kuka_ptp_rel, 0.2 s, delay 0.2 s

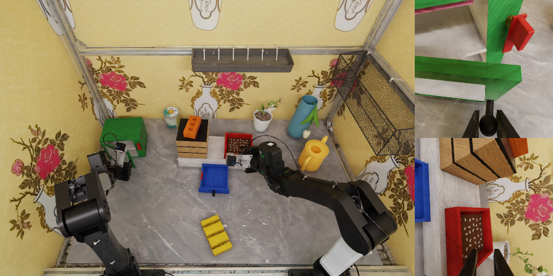R joints 28 96 51 21 -1 -69, 427 -75 159, 80 44 -41, 51 -13 85, 18. L joints 23 103 49 9 27 25, 427 404 59, 75 -17 -63, -23 -97 -1, 18. Camera -130 61 894, 65 0 -76, 0 -100 0

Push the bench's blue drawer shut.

R: PTP_REL {A1 3.48, A2 0.57, A3 0.10, A4 -1.06, A5 5.47, A6 8.22}
R: GRIP(22.8)
L: PTP_REL {A1 0.84, A2 -5.11, A3 -0.91, A4 -7.71, A5 -1.07, A6 0.41}
L: GRIP(33.4)
